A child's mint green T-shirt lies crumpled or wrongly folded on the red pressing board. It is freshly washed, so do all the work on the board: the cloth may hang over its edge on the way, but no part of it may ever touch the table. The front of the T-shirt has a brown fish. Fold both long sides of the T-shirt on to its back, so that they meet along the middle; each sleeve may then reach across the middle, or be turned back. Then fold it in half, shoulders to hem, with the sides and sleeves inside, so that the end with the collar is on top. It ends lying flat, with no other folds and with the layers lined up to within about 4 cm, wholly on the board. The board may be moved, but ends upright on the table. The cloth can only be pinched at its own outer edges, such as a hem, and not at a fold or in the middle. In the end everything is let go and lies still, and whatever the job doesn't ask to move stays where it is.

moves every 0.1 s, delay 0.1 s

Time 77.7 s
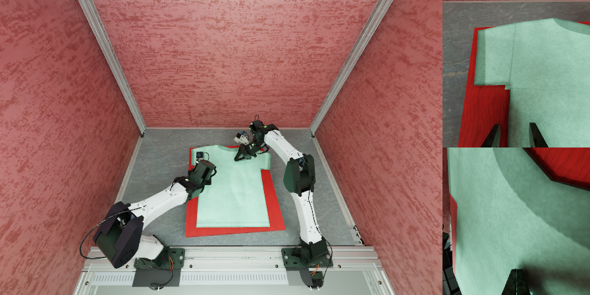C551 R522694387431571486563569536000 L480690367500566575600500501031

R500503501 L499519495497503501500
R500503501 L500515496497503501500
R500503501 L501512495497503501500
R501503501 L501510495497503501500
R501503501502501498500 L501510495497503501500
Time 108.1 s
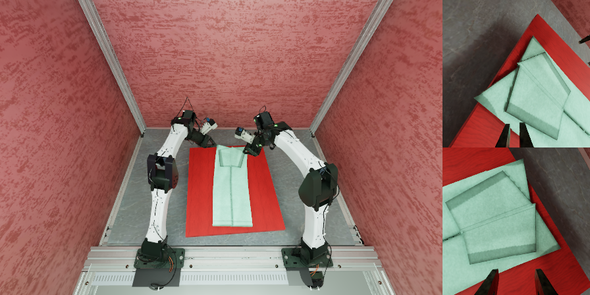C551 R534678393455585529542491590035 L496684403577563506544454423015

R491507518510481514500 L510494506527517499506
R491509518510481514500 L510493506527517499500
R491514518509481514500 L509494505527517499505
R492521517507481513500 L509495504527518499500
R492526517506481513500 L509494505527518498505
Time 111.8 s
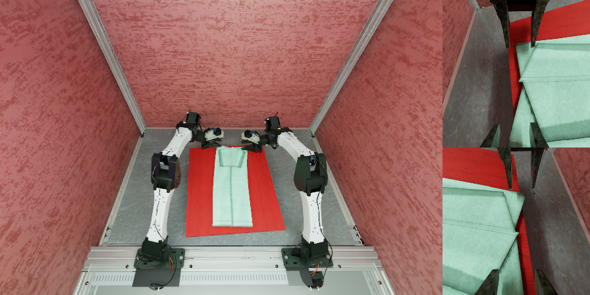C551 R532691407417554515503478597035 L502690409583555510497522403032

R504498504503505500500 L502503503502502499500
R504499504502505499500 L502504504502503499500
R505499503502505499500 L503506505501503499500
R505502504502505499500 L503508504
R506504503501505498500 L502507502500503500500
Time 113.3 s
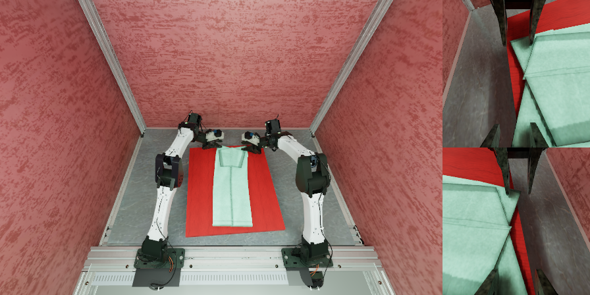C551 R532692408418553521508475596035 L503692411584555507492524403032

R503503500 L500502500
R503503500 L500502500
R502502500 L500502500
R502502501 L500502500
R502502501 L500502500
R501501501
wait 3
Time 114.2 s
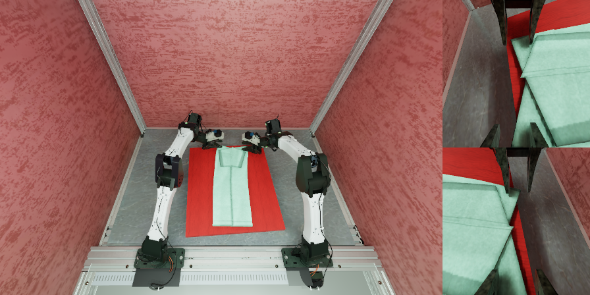C551 R533692408418554521508476597035 L503692411584555507492524403032

hold
hold
hold
hold
hold
hold
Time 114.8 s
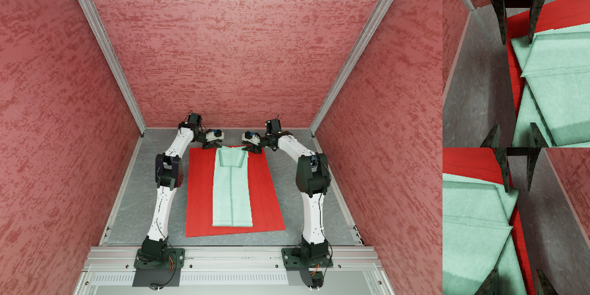C551 R533692408418554521508475596035 L503692411584555507492524403032

hold
hold
hold
hold
R500501500500500500465 L499500500500499500467
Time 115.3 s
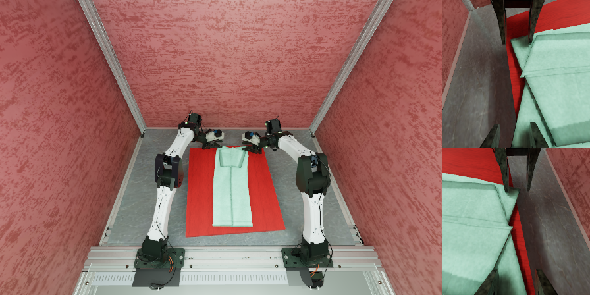C551 R533692408418554521508475596035 L503692411584555507492524403032

R500500500500500500465 L499499500500499500467
R499500500500500501485 L500498500500500500487
R496498498500499502489 L499497500500499501486
R495498498499499502489 L499497500500499501486
R495498497499499502489 L499497500
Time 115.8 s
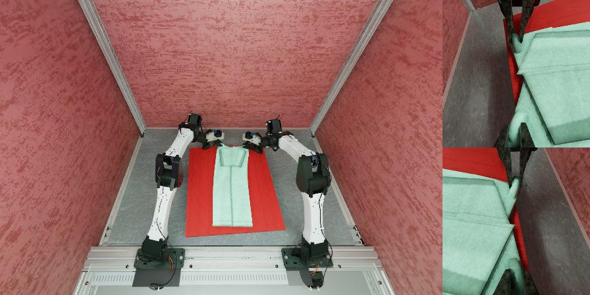C551 R534693409420555522509475596011 L503693411584554507492525404014

R496498497 L499497499
R496498498 L499497499
R497499498 L499497499
R498499498 L499497499
R498499498 L499497499
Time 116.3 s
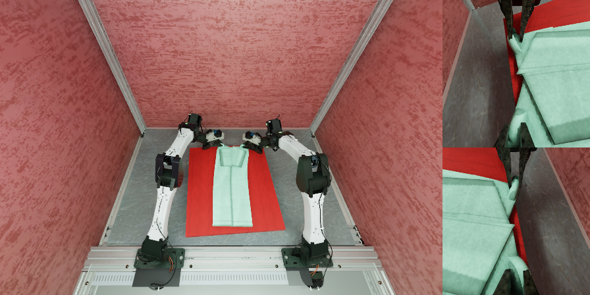C551 R534693409420555522510475596011 L503693411584554507493525403014

R498499498 L499497499
R498499499 L499497500
R499499499 L499497500
L500497500
L500497500
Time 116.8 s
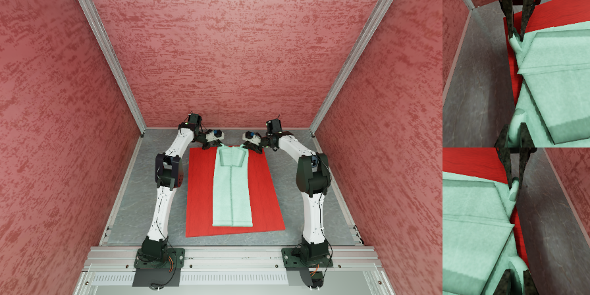C551 R534692409419554522510476597011 L503693411583555508493525403014

L500497500
L500497500
L500497500
L501497500
L501497500
L500497500
L501497500
L501497500
L501497500
L500497500
L500497500
L501498500
L501497500
R499492510507500499509 L501490511507501498509
R498485521513499498500 L501483521514501498500
R498476525517499498500 L501476524519501497500
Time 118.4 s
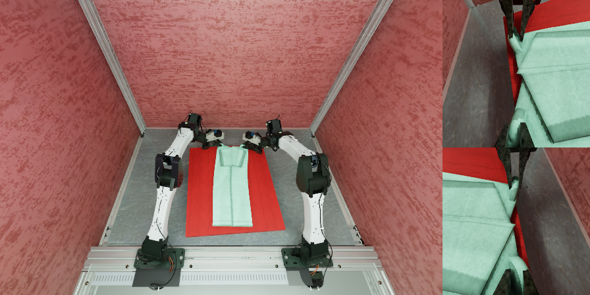C551 R534692409419554522509474596011 L503689412583555510493528404014

R498470527521499497500 L500481523520501497500
R499466512519500497500 L499483508517500498500
R499462499518500497500 L498471496516500498500
R498452485517500497500 L498452484517500497500
R498437477518499498500 L501435481519500496500
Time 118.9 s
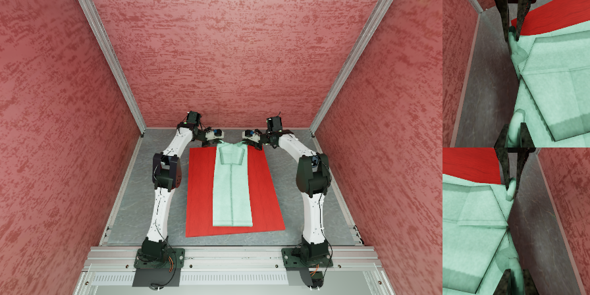C551 R533687411419552528507461592011 L502686411582554517494538408014

R498430474519499499500 L502435476518500496500
R499433472518499499500 L502442474516499496500
R499441471515500498500 L501451473513499497500
R499447470513500498500 L500455473511499497500
R499451468512500498500 L500457472512499497500
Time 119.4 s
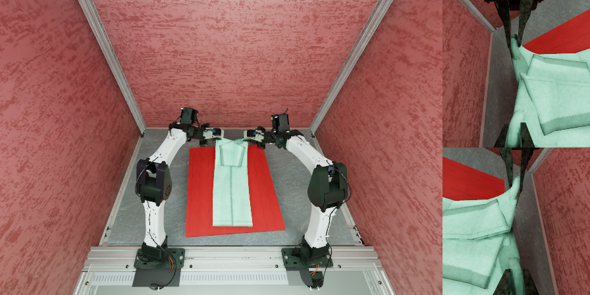C551 R531665398418547533504447585011 L502664398583550525495552415014

R500453465512501498500 L499458469512499497500
R500459463512501498500 L499464467513499497500
R500464462513501498500 L500467467514499497500
R501473472512501499500 L501477477512499497500
R501476473514501499500 L501480477513499497500
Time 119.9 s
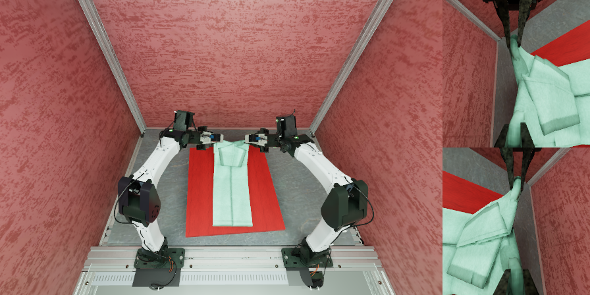C551 R530653382418545535501439579011 L501652382583547531496561421014

R501476472515502499500 L500482475514498497500
R500478475514502499500 L499485477512498497500
R500474472517501500500 L500480474515499497500
R500474471518501500500 L500479473516499496500
R501480475515502500500 L501486477513499497500
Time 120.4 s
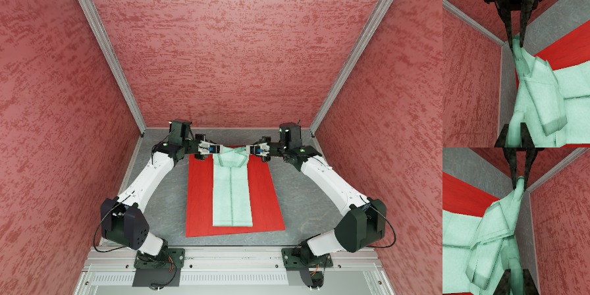C551 R530651369418541538499431572011 L500649368582543538497569428013

R501483474515502500500 L501490475513499497500
R502487472515502501500 L501494474513498497500
R502491476513502500500 L501498477511498497500
R502492475514502501500 L502498476511498497500
R502493475515502501500 L502498477512498496500
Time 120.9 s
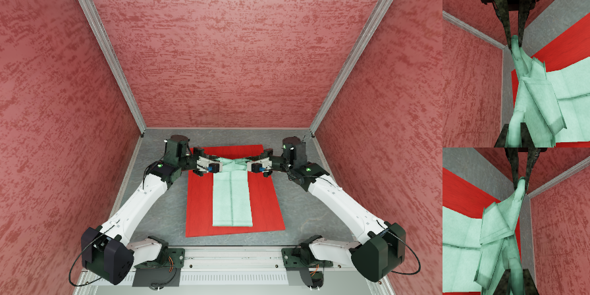C551 R529651355417538540497424565011 L500650354582539542497576435013

R502496478513503501500 L502501480510498497500
R502497477512503501500 L501504479510498496500
R502499478513504502500 L502505479511497496500
R503501481511504502500 L502507481509498496500
R504504481510504502500 L502508481509498496500
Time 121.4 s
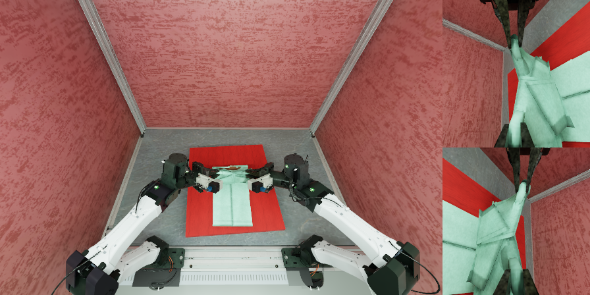C551 R529659341416536541494420559011 L500657340582537544495580440013

R504505483510505503500 L502509483509497495500
R503505486508505503500 L502510486507498496500
R503508486507506503500 L501513486506498496500
R503509487507506504500 L502514488506497495500
R504508490506506504500 L502514488506498495500
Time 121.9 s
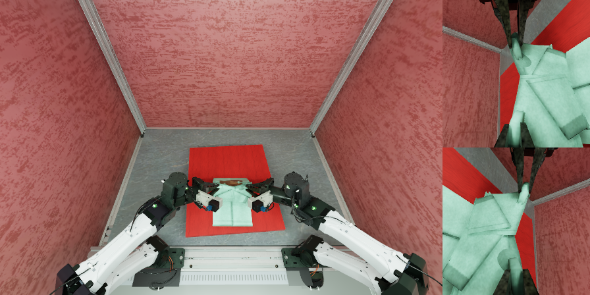C551 R529668331416535541493417555011 L500666331581536546495583444013

R504509490505507504500 L502513488505497495500
R503505492505507505500 L502509490505497494500
R502506491505506505500 L503510489504497494500
R503498498504507505500 L502504496504497495500
R503495500503507505500 L502499497503496495500
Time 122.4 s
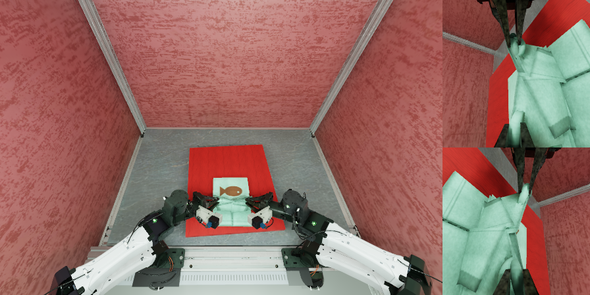C551 R529677323416534542493416554011 L500676322582536545494583444013

R503496498502507504500 L502497497503497494500
R503499495501505504500 L502499494502498495500
R503499496500505503500 L502501496501497495500
R503498500500506503500 L502501497500498496500
R503497500500506503500 L502501498500498496500
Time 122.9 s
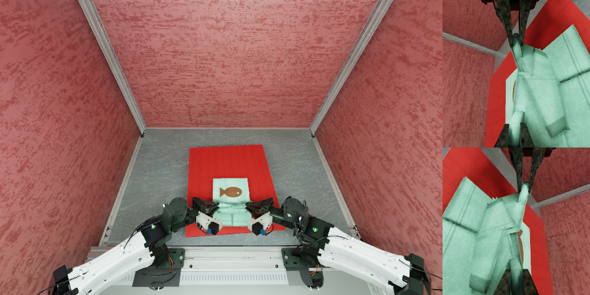C551 R529679319416533543495416554011 L500677319582534547496584446013

R503499499500505502500 L502501498500498496500
R503499498500505502500 L502502496500498497500
R503500499500504502500 L502502497500498497500
R504499502500505502500 L501501499500498497500
R504498504500505502500 L501501502499498497500
